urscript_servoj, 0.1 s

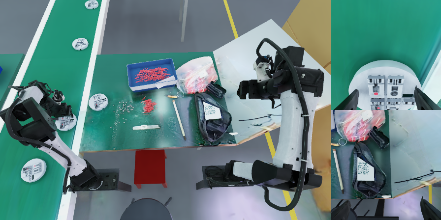R joints -13 78 99 -85 -6 -11, 274 -353 299, 45 1 -89, -1 -100 -1, 92. L joints 33 119 87 -59 1 24, 322 520 27, 0 -1 -100, 16 -99 1, 73. Camera -82 -19 855, 46 0 -89, -3 -100 -1
servoj([-0.2304, 1.3658, 1.7285, -1.4906, -0.1045, -0.1894]) # right
rq_move(0) # right
servoj([0.5798, 2.0727, 1.5203, -1.0337, 0.0204, 0.4249]) # left
rq_move(53) # left

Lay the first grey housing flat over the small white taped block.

servoj([0.5787, 2.0825, 1.5218, -1.0348, 0.0158, 0.4237]) # left
rq_move(51) # left
